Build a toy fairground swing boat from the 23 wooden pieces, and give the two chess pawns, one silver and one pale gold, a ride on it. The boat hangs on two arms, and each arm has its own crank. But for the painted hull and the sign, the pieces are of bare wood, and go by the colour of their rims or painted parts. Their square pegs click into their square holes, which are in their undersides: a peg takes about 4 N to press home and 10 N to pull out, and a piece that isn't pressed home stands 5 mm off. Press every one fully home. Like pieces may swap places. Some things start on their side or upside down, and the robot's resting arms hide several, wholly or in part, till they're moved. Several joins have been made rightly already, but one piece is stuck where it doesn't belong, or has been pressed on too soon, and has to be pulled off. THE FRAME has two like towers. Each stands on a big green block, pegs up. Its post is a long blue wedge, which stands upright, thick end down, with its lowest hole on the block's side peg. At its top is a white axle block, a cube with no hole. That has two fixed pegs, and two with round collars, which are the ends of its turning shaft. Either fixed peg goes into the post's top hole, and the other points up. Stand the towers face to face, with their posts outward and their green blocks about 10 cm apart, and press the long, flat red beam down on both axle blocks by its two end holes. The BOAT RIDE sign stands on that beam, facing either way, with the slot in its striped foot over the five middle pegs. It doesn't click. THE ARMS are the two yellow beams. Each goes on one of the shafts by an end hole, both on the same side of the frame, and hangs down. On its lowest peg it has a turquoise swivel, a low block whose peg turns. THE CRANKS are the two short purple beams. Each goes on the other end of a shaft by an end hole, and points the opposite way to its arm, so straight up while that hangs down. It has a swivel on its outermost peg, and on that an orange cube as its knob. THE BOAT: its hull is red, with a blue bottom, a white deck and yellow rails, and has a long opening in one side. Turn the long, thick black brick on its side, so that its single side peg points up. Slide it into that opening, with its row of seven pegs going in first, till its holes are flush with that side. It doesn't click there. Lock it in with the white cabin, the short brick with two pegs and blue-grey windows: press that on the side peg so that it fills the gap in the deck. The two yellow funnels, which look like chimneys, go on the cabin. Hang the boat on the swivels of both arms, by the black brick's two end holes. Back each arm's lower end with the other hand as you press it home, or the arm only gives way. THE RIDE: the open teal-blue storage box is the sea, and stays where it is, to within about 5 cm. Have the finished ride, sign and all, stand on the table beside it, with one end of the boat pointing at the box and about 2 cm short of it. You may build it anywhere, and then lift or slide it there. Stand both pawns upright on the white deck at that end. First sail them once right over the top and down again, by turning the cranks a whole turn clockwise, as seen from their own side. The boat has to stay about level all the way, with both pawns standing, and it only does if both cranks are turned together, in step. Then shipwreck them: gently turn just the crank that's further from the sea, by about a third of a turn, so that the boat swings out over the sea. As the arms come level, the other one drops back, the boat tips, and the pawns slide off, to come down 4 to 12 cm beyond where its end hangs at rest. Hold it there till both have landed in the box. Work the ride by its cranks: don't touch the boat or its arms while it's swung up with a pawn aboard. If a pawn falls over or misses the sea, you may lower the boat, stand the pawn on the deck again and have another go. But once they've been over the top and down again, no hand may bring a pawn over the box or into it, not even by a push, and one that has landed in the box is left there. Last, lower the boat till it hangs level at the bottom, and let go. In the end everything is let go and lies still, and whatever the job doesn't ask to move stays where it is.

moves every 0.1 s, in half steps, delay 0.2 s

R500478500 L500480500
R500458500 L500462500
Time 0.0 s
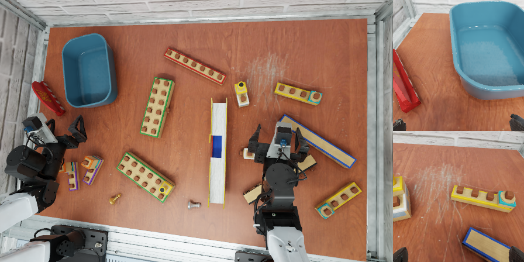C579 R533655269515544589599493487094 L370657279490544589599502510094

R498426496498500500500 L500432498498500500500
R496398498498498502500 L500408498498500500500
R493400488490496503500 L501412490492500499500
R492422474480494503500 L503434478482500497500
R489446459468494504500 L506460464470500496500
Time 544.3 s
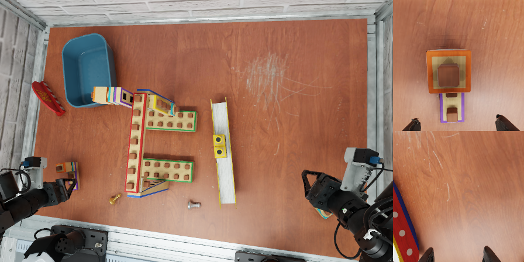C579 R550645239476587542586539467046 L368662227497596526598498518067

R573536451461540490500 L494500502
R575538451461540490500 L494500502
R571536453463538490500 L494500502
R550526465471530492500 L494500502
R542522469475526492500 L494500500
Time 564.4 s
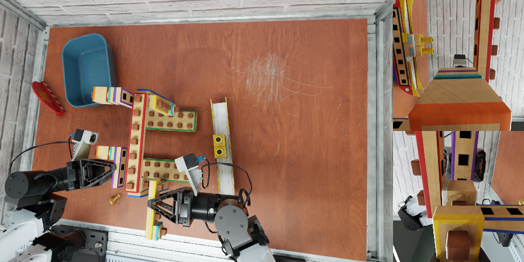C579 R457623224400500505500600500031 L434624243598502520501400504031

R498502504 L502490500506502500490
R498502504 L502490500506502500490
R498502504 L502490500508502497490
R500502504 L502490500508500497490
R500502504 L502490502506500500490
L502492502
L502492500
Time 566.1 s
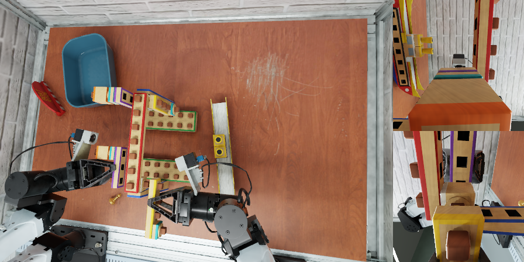C579 R456624225400500506500600500031 L434624243598501520501400503031

L502490500506502500490
L502490500506500500490
L502490500506500500490
L502490502506500500490
R500500502 L502490500506500500490
L502490500506502500490
L502490500506502500490
R500500502502502502490 L502490500508502497490
L502490500508500497490
L502488502508500497490
L502492500
L502494500
R500504498 L502494500
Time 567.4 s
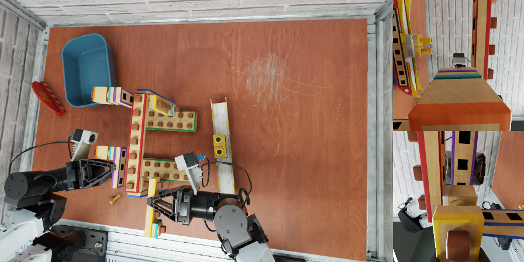C579 R456623225400499507499600501031 L434624243598501520500400502031

R500506496 L502494500
R500506496 L502494500
R500506496 L502494500
R500506496 L502496500
R500506496
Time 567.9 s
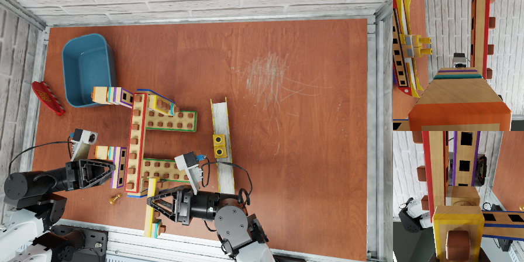C579 R456623226400499507499600502031 L434624243598501520500400502031

R500508496
R500506496
R500506496
R500506496
R500506496
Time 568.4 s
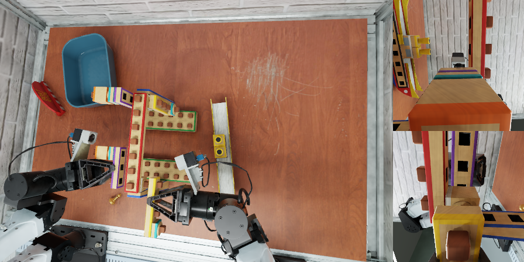C579 R456623226400499507499600502031 L435623243598500520500400500031

R500506496
R500506496
R500506496
R500506496
R500506496
R500506496
R500506496
R500506496
R500506496
R500506498
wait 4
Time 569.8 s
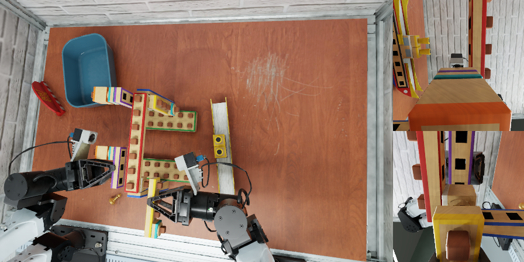C579 R456624225400499507499600501031 L435623243598500520500400500031

R500500500
R498500498498500498490
R496500498
hold
R496496500
R498494502
R496494502
R496492502
R496492502
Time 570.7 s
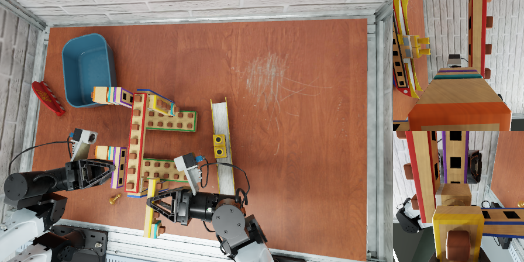C579 R456624225400500507500600499031 L435623243598500520500400500031

R496492504
R494492504
R492492505
R492492505
R490492507
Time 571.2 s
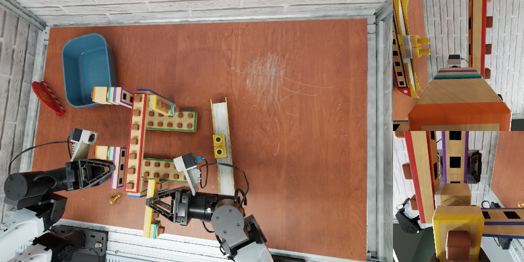C579 R455624225400500507500600499031 L435623243598500520500400500031

R492492507
R494490506
R494490504
R494490504
R494490504
R494490506
R494490506
R496490506
R496490506
R496490504
R496490504
R496490506
R496490504
R496490504
R496490506
R496490504
R496490504
R496490504
R496490504
R496490506
R496490504
R496490504
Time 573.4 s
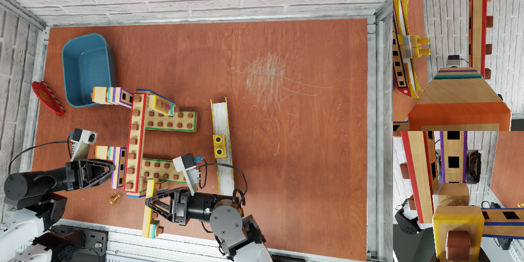C579 R455625225400501507501600499031 L435623243598500520500400500031

R496492502
R496492502
R498492504
R498492502
R498492502
R502492504
R504492502504496502490
R508492501
R510492503504494502490
R510492501504494502490
R510492499504494502490
R508492501504496502490
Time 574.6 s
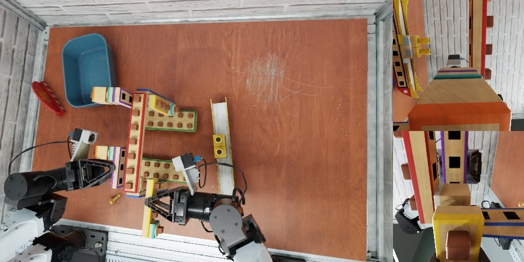C579 R455625225400501506501600499031 L435623243598500520500400500031

R508492503
R506492504
R506492504
R506492504
R506492504
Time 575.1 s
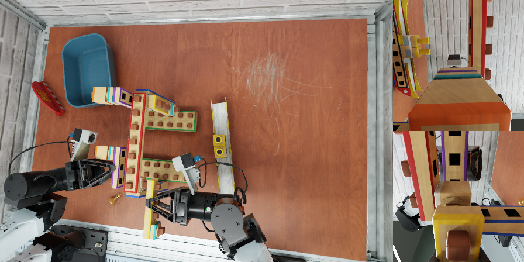C579 R455624224400501504500600499031 L435623243598500520500400500031

R506492506
R504492504
R502492502
R502494502
R502494502
R502494502
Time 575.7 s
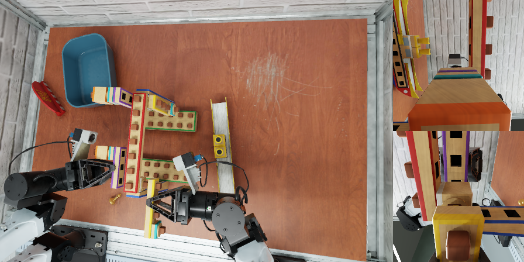C579 R456624225400500504500600499031 L435623243598500520500400500031

R502494502
R502494502
R502494502
R502494502
R502494502
R502494502
R500496502
R500496500
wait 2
R500498500502502500490
R500496500500506500490
R500496502500508500490
R500498500500508500490
R502502502498508498490
R502508500498506498490
R500508498
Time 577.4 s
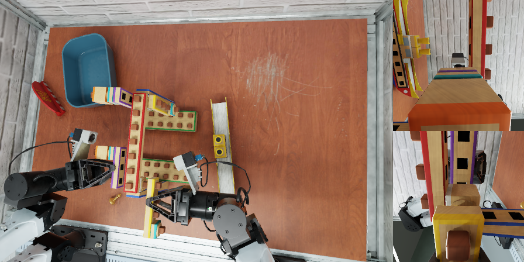C579 R456623225400499505499600501031 L435623243598500520500400500031

R500510498
R500510496
R500510496
R500510496
R500510496
R500510496
R500510496
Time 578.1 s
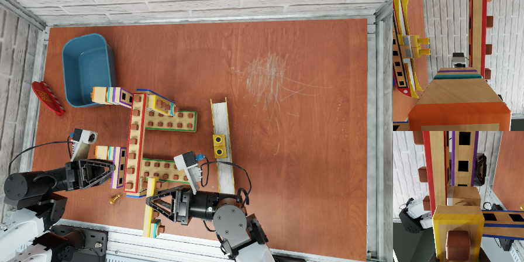C579 R456622226400499507499600501031 L435623243598500520500400500031

R500510494
R502508494
R502506494
R500506494
R500506494
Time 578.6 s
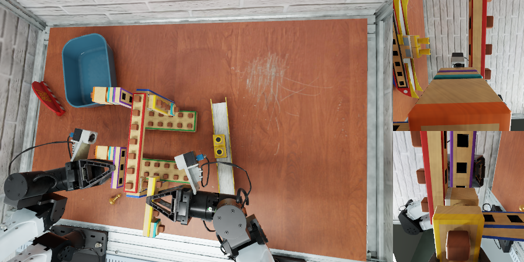C579 R456623226400500508500600501031 L435623243598500520500400500031

R500506494
R500506494
R500506494
R502504496
R502502498
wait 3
R500502498
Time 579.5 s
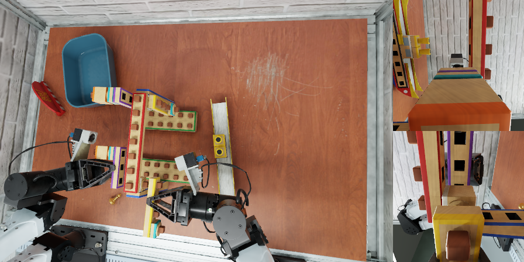C579 R456623225400500508500600500031 L435623243598500520500400500031

R498502496
R496500496
R496498498
R496498500
hold
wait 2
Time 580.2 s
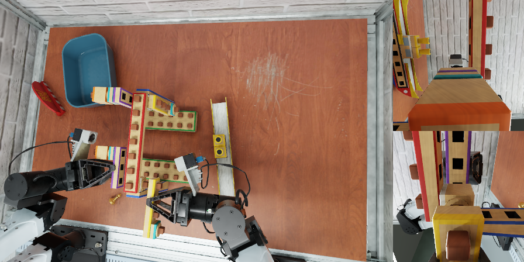C579 R456624225400500508500600500031 L435623243598500520500400500031

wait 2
R498498500
R496498500
R496498500
R496498502
R496498502
R496498502
R496498502
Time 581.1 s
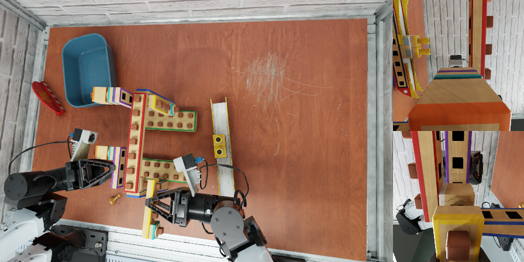C579 R455624225400500508500600500031 L435623243598500520500400500031

R496498504
R494498504
R492498505
R490498505
R490498507
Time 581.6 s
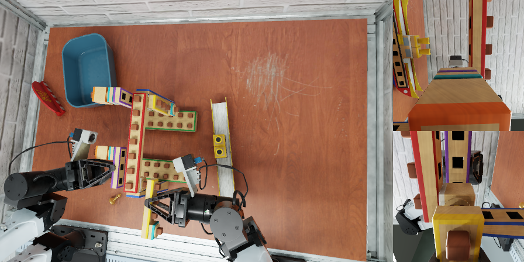C579 R455624224400500508500600500031 L435623243598500520500400500031

R492498507
R492498507
R494498506
R494498506
R494498504
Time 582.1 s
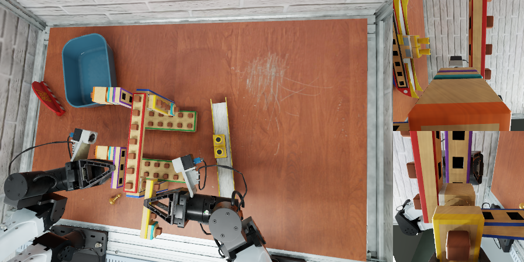C579 R454624224400500509500600500031 L435623243598500520500400500031

R494498504
R494498504
R494498504
R494498504
R494498504
R494498504
R496498502
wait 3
R498498500
R496496500498502500490
R496500500498500498490
R498502498
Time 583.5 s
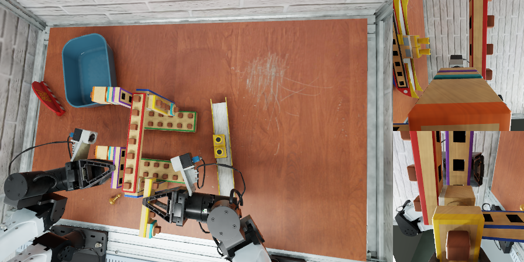C579 R453623225400500508500600500031 L435623243598500520500400500031

R500504496
R500500496498498498490
R502496498500498500490
R502492498502498502490
R504492502502502502490
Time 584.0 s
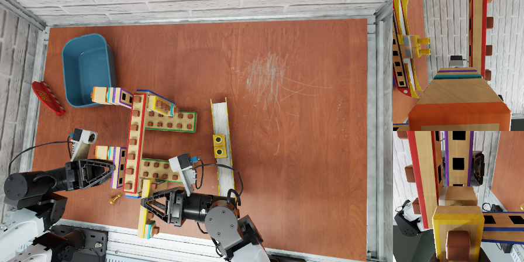C579 R453623225400501508501600500031 L435623243598500520500400500031

R504492506
R504496506500504500490
R504502506498504498490
R504506502496502498490
R504508496496500498490
R504504494498498498490
R501498490500496500490
R502492494502498502490
R502486500506500504490
R504488506504504502490
R505492512502506502490
R505500508498504500490
R506510506496504496490
R506510506494504496490
R504510498494500496490
R503510492494496496490
R503510490494496496490
R502504496498498498490
R502498502500502500490
hold
R500498504
R502498502
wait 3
L502500498500502502490
L504500498
L506500496500504502490
L506496496
L506492498
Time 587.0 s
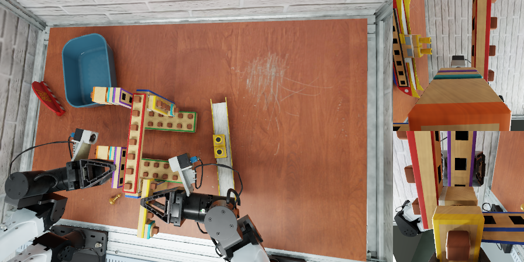C579 R452623225400501508501600499031 L435624243598501520500400502031

L506492498
L506492498
L504492498
L502492500
L502492500
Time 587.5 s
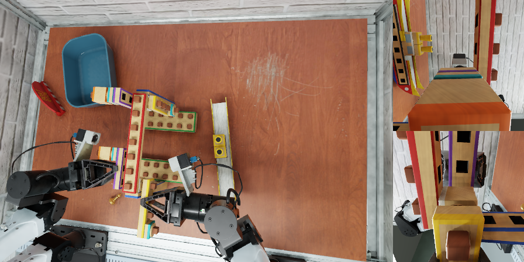C579 R452623225400501508501600499031 L436624242598501518501400503031

L502492500
L502492500
L500492500
L500492500
L500492500
L500492500
L500492502
L500492500
L500494500
L500496500
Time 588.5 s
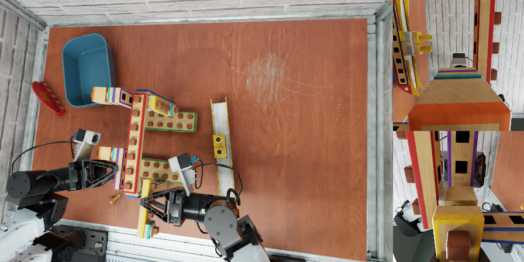C579 R452623225400501508501600499031 L436624242598501518501400502031

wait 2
L500496500502502498490
L502496498
L502496500
L504496500
L504498500502500500490
L504498500
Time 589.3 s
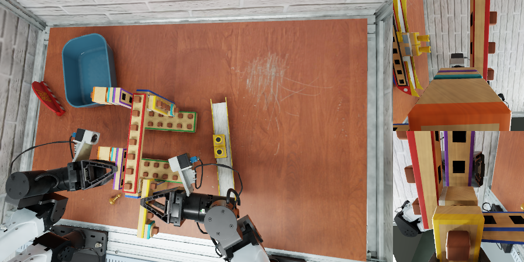C579 R452623225400501508501600499031 L436623242598501518501400500031

L504500502
L504500502
L506500502
L504500502
L504500502
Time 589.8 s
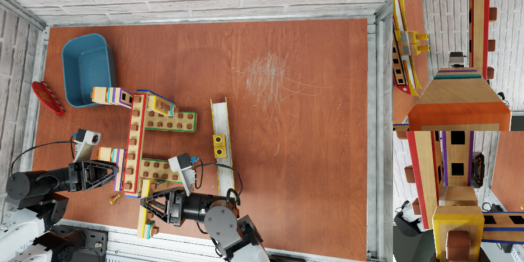C579 R452623225400501508501600499031 L437623242599500517501400500031

L506500502
L508500499
L508500499
L504500500
hold
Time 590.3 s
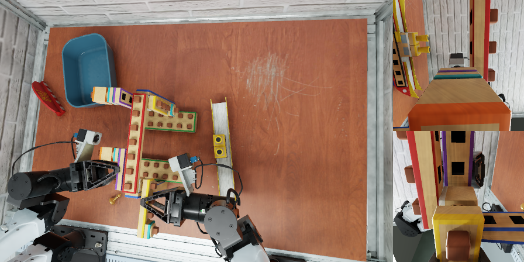C579 R452623225400501508501600499031 L438623242598501518501400500031

hold
hold
R496498494500498500490 L508500497500502498490
R493498490500494500490 L512500493498504498490
R487496487500492500490 L517500489498506500490
R479494483502490502490 L521498485498508500490
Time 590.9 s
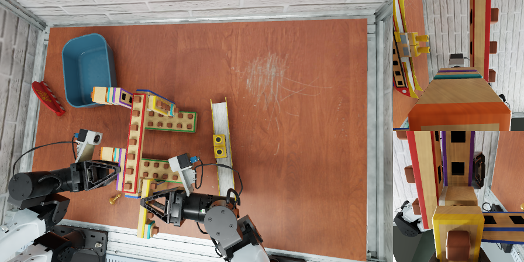C579 R452623225400501508501600499031 L438623242598501518501400500031

R477494483502490502490 L523500484498510500490
R475494482502488502490 L521498483500510500490
R479492483502488502490 L517500485500512498490
R481492485502488502490 L515500487500512496490
R481492485502488502490 L515498487500512498490
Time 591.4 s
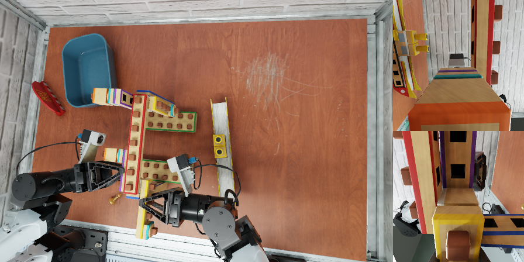C579 R452623224400501508501600499031 L440623242598501518501400500031

R481492483502488502490 L513498487500512504490
R481492483502488502490 L513498485500508504490
R481492483502488502490 L513498485500504504490
R483494487502490502490 L509498487500504500490
R485494491502492502490 L507500492500504498490
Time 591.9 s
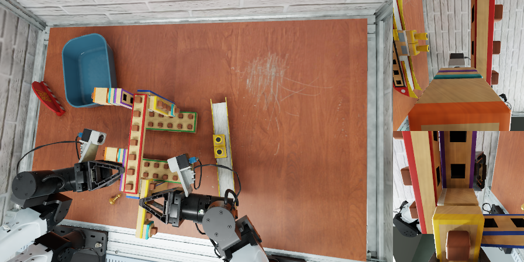C579 R452623225400501508501600499031 L441623242599501517501400500031

R488496495502494502490 L504500494500502496490
R492498499500496500490 L498502498
R494500504500500500490 L494502500500498498490
R499500508500502500490 L492502503
R499500508 L492502503
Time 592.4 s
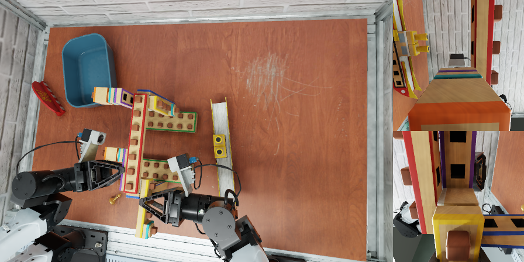C579 R452623225400501509501600499031 L441623242599501517501400500031

R498500506 L492502503
R496500504 L494502500
R496500504 L494502500
R496500504 L494502500
R498500506 L494502500
R498500504 L494502500
R498500504 L494502500
R496500504 L494502500
R496500504 L494502500
R498500506 L496502500
R498500506 L496502502
R498500506 L496502502
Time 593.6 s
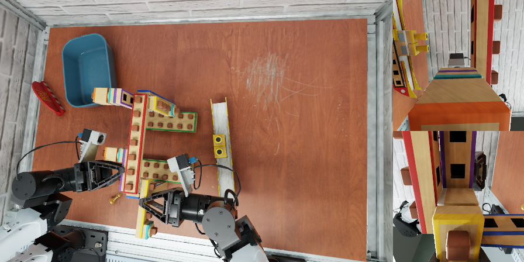C579 R452623225400501508501600499031 L440623242599501517501400500031

R496500504 L498500500500498500538
R496500504 L500500500500500500538
R496500504 L500500500500500500532
R498500504 L504504498
R498500504 L504508496
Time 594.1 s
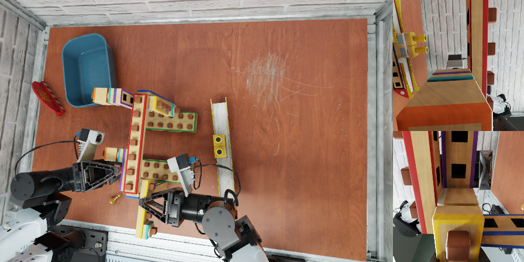C579 R452623225400501508501600499031 L440622242598500518500400498066

R498500506 L504508496494502502500
R498502504 L504510496494502502500
R498500504 L504510496492502503500
R496500504 L504510498494502502500
R496500504 L504510496494502502500
R496500504 L504510496494502502500
R498500504 L504510496492502503500
R498500506 L504510496492502503500
R498500506 L504510496492502503500
R498500504 L504510496494502502500
R498500504 L504510498494502502500
R498500504 L504510498494502502500
R498500504 L504510498494502502500
R498500504 L504510498494502502500
R496500504 L504510498494502502500
R498500504 L504510498494500502500
L504510498494500502500
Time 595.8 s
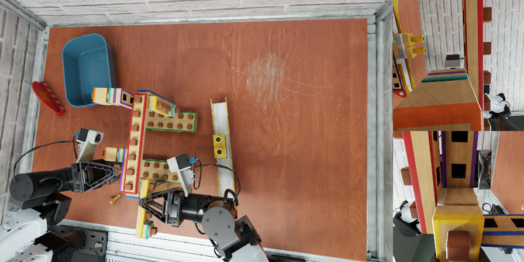C579 R451623225400501508501600499031 L440621242598499517500400497067

R500500504 L502506498
L502504500
L502504500
hold
hold
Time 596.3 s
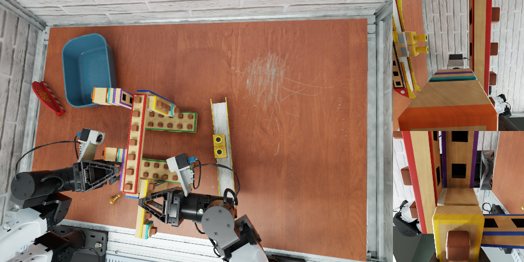C579 R451623225400501508501600499031 L440623242598500517500400499067

hold
L488502497
L474502496
L451502491
L435500488
L427498487
L429500487500508502500
R500502500508500499490 L441502486500510502500
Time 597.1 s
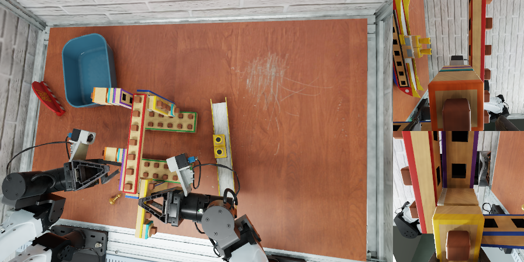C579 R451623225400501508501600499031 L432623243598500521501400500067

R500504500516500499490 L455502483500510500500
R500508500532500498490 L477500481500510500500
R500512500544500495490 L491500485502510500500
R502514500552500495490 L499500486500508500500
R502516500556500494490 L497500490
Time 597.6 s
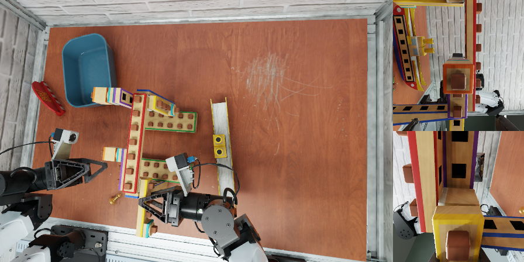C579 R451624225400501508502600507031 L422623243598500520500400500067

R502516500558500496490 L498500494
R504516500558500496490 L498500496
R504516500560500496490
R506516502560502494490
R508514501560502494490
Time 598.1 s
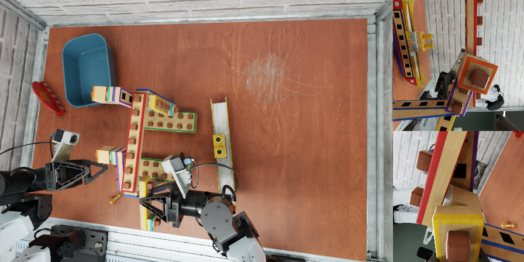C579 R450626226400501508504593537031 L422623242599500517500400500067

R508514503560502494490
R508514503560500496490
R508512505560500496490
R508512505560500496490
R508510505558500496490
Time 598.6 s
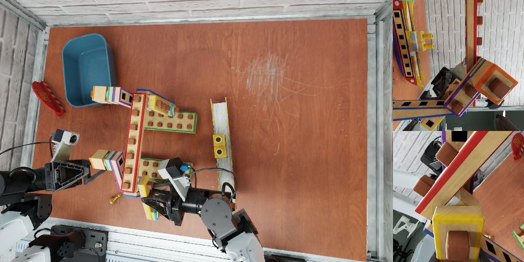C579 R450629227400501509507575566031 L422623242599500517500400500067

R508510505558500494490
R508508507558498494490
R507508508558498494490
R507506508558498494490
R507504508558498494490
